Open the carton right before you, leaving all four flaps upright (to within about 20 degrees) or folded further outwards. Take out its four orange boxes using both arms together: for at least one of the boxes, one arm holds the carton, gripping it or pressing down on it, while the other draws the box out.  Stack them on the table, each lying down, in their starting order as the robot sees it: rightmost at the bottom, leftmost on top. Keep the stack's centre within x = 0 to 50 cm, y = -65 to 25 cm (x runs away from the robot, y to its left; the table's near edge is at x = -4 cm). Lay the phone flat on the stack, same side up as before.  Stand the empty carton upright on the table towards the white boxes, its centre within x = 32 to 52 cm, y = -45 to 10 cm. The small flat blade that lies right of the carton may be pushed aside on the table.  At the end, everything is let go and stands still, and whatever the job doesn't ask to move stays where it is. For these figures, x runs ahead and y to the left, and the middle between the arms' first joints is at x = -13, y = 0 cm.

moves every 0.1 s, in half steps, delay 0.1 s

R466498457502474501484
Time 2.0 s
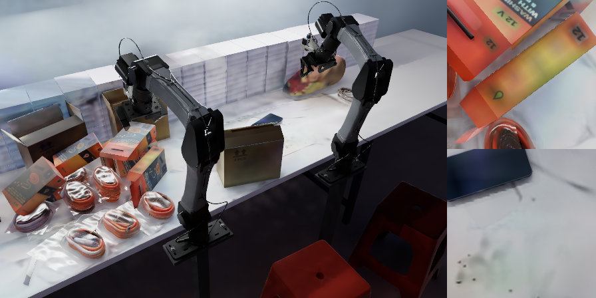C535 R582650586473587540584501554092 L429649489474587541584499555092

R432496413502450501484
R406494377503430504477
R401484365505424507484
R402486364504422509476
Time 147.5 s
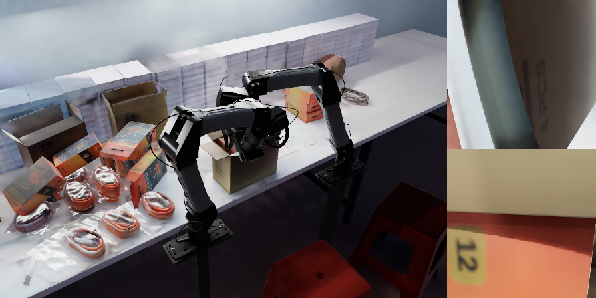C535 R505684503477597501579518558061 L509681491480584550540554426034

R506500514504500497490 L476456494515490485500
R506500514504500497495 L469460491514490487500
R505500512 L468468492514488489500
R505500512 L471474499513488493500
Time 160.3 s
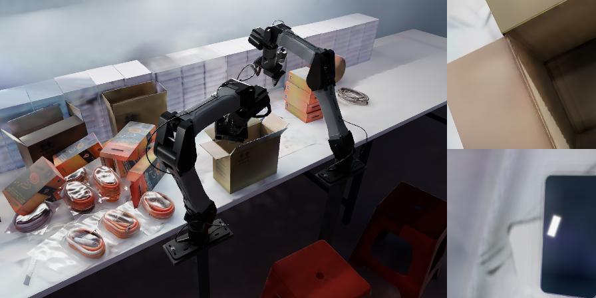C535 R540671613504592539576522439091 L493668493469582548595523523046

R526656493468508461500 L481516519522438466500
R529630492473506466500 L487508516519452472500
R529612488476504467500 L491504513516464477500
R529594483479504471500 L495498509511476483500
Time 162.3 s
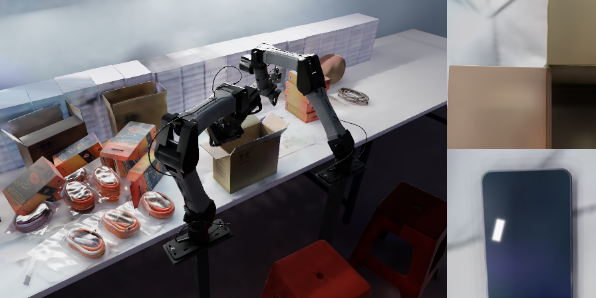C535 R542695612524594523575497434091 L490672497467582546582500557047

R498496499
R500496500
R500496500
R500496500
R498496499
R498496499
R500496500
R500496500
R502520496 L511520497
R505544494499498502500 L521538495
R507562495 L516558495
R507564495 L507574490495500506500
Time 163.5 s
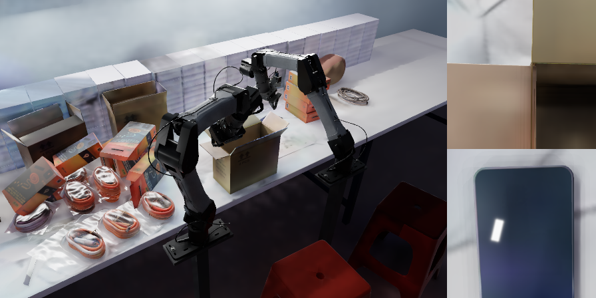C535 R543701611524594523575496434091 L492673498469582548582497558047

R505566494499496502500 L500572491494500508491
R508568493 L497568492494500508491
R507560495497496501500 L499552493494500508483
R505548494 L501542494494500508487
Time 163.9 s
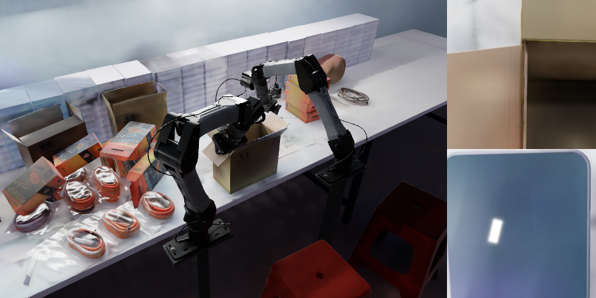C535 R544715610525594522575496434091 L493681498469582548581496558036

R500538500 L502534496494500508485
R501536498 L502532496495500509490
R500530500 L498528495495502509493
R500528500 L496524491495502509500
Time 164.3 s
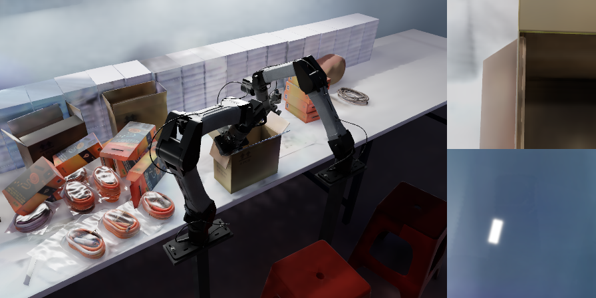C535 R545720610524594523575497434091 L495683499469582548581497558017

R499522502 L492520489494502508483
R499520502 L490516488494502508484
R497518501498498499493 L489516490496500507500
R496516503497498501493 L491516491496500507500
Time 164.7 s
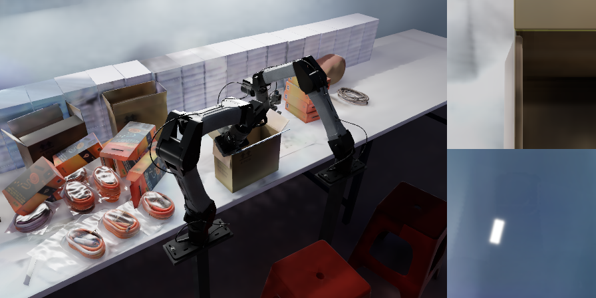C535 R544721610524594524575498434089 L495683499469582548581497558004

R499516502497498501474 L491516491496500507500
R499516502496498498478 L491516491496500507496
R500516500496498498488 L491516491496500507496
R500516500496498498488 L491516491496500507496
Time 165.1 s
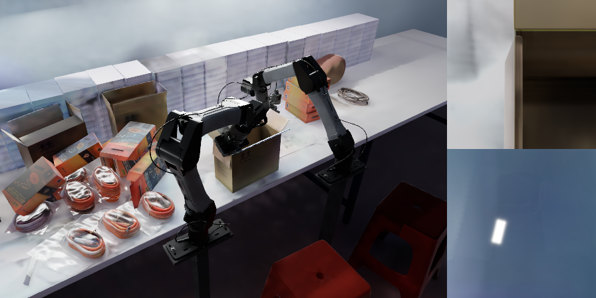C535 R544721610523594524576498434076 L495684499469582548581497558004

R500516500496498498488 L493516492496500507496
R500516500 L491516491495500506496
R500516500 L491516491495500506496
R500516500 L491516491495500504496
R500516500 L493516492495500504496
R500514500 L493516492495500506496
R500514500 L493516492495500506496
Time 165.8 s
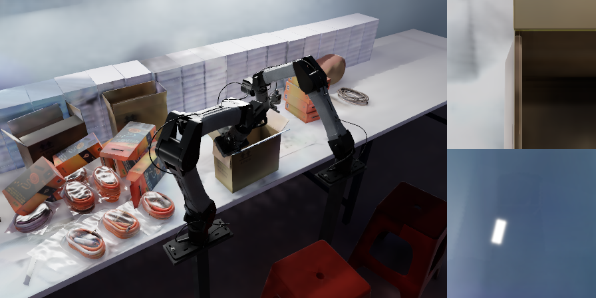C535 R544721610523594524576498435076 L495684498469582548581497558004

R500514500 L494516495495500506496
R501514498 L492516494495500506496
R502514496 L493516492495500506496
R502514496 L493516492495500506496
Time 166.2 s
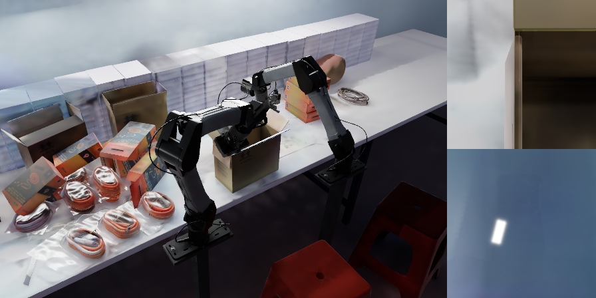C535 R544721611523594524576498436075 L495684498468582548581497558004

R502514496 L494516495495500506496
R493470496499500502490 L493488496496502507496
R484428496502498501490 L494460499498502508496
R482382500506484501490 L493444510496504507496
R480340508515472506490 L496430529502506501496
R484300519527452509490 L483446563503510499496
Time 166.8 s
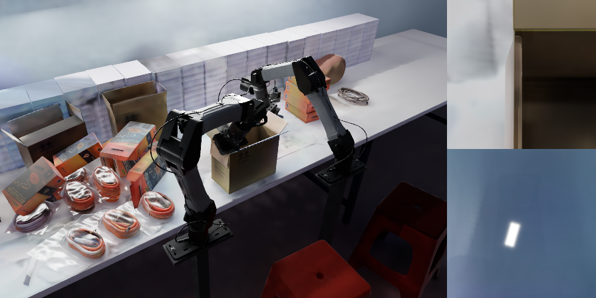C535 R545717609526594519578491438075 L493680497465582545582504557004

R493266519533436510490 L467466591503512499496
R497238519537428515490 L457482609500514500496
R502226517539424516490 L455486612497516501496
R512240511538424513490 L456484615497516501496
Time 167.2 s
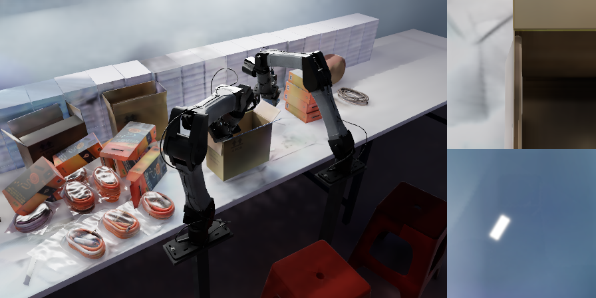C535 R543694611516594530593496464075 L486677511465582545581502558004

R521256507536424509490 L455482617500516500496
R547290513533426510490 L455482617503516499496
R567314519531428509490 L455482618503514499496
R605358527526432507490 L455480618503514499496
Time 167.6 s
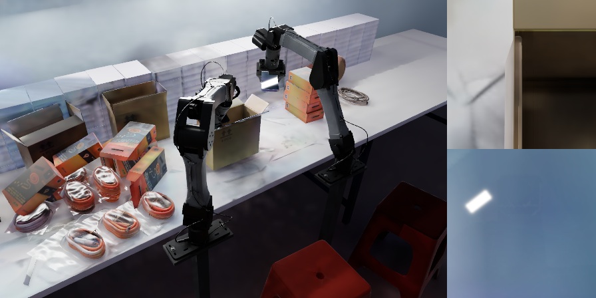C535 R546668615500591541600500500075 L477678528465583544582504557004

R627388534524434506490 L453480622505514498496
R639412540523436503490 L451480621505512498496
R639426540520436501490 L451480621505512498496
R633434539520438501490 L451482621505512498496
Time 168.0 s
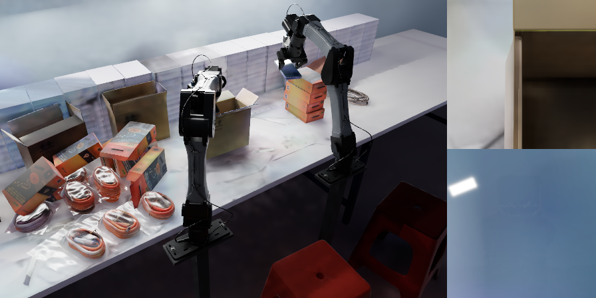C535 R570661627488590542597501525075 L468679547465583544583505555004

R626432543521440502490 L450484618504512497496
R591462533512454499490 L447484615504512497496
R559492521502466496490 L447484615506510497496
R508522502492478494490 L465494585508508497496
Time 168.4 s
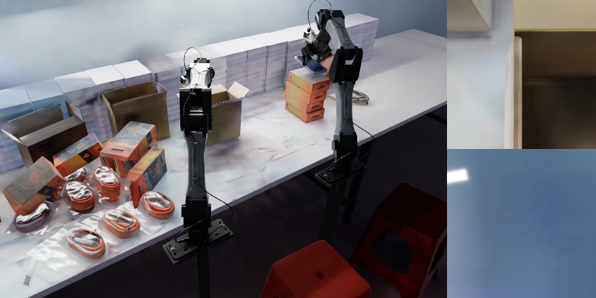C535 R595660636483591538590499543075 L459680565466583544584506554004

R475532492486486493490 L482506556508508497496
R473508482494492495490 L500502527508508497496
R480486483 L506494519508506497496
R485486485504498500490 L506502510505506498496
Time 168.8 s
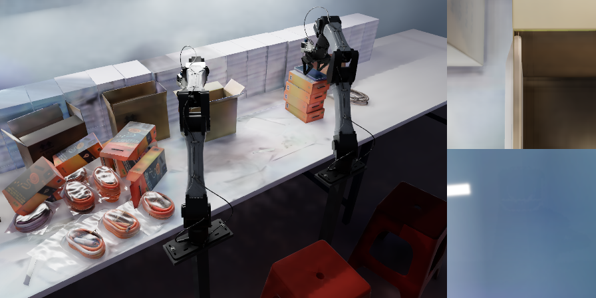C535 R596670636485595527587500549076 L456681573467582546585505553004

R486496484500498500490 L504508505
R486500484 L503508504502504496496
R487504486496498503490 L503506499
R488504485 L503508499499504497496
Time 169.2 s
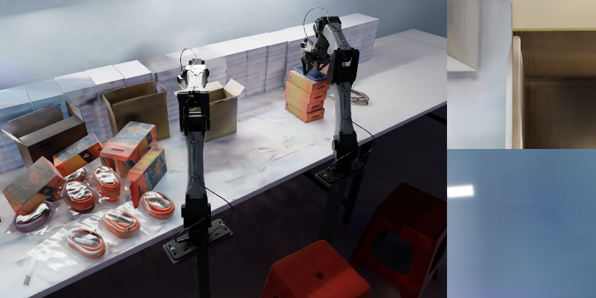C535 R596670636485595528587499550075 L456684574467582547585504553004

R487504486 L503512499497504496496
R487504486 L503512499497504496497
R487504486 L503512499497504496497
R487504486 L504512500497504496497
R487504486 L504512500497504496497
R487504486 L503510499497504496496
R487504486 L503510499497504496497
R487504486 L504510500
R487504486 L504510500496504498497
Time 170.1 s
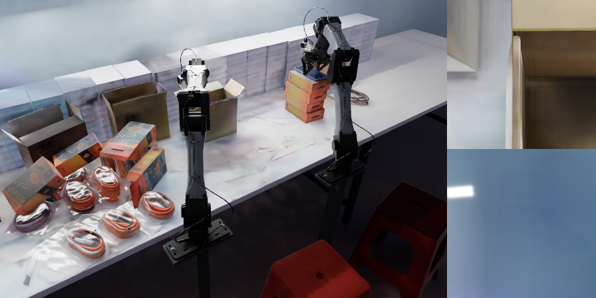C535 R596670636485595529587499550075 L456684574467582547585504553004

R487504486 L504510500
R487504486 L504510500
R488504485 L504510500
R487502486495498502514 L503508499498504495517
R489502487495498502510 L499506497499502493517
